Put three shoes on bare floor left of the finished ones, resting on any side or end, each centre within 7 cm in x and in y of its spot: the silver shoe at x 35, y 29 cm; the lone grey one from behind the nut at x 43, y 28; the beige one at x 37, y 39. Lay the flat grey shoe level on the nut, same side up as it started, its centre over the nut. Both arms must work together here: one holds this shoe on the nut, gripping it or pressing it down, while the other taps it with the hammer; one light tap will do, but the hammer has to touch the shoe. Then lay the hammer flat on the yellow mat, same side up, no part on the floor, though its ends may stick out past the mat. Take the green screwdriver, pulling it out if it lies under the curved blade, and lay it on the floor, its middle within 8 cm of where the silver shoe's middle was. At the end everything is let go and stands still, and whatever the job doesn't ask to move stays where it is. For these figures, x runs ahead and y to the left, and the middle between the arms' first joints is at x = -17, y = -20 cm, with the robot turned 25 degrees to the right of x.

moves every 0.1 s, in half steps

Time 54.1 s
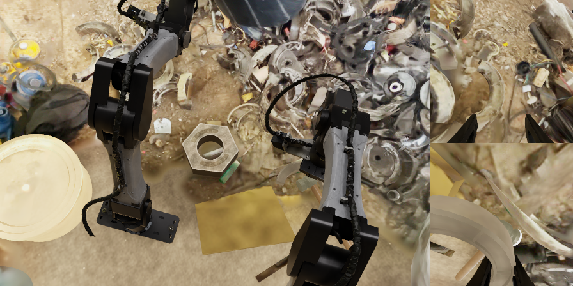C568 R560713316502600497545502589025 L461707421469569566544449574054

L493568548502510493500
L489594549496510495500
L492596540490510497500
L496580534489508500500
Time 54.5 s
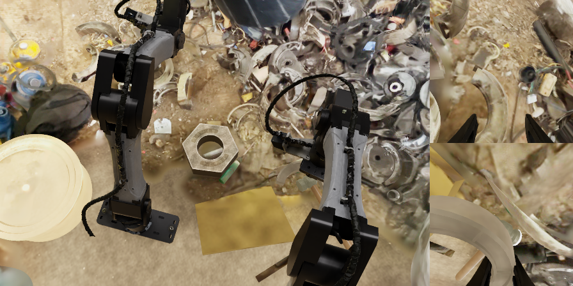C568 R560713316502600497545502589025 L458717426471569566544449574054

L501548525493508498500
L506526521497506499500
L508516516499506498500
L508516514499506498500
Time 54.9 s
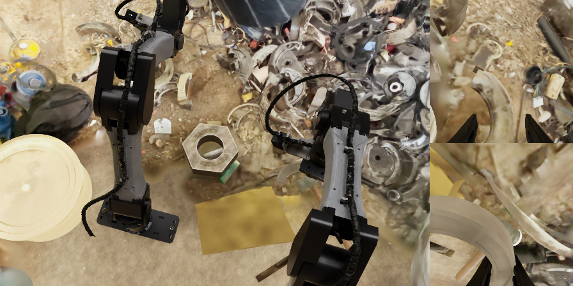C568 R560713316502600497545502589025 L458719428471570566545449574054

L507518512497506499500
L507520512497506497500
L505520509495504498500
L504516505
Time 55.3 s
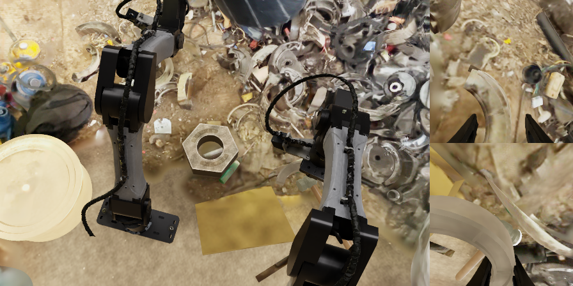C568 R560713316502600497545502589025 L458720429473570566546449573054

L503510501
hold
hold
L499504496
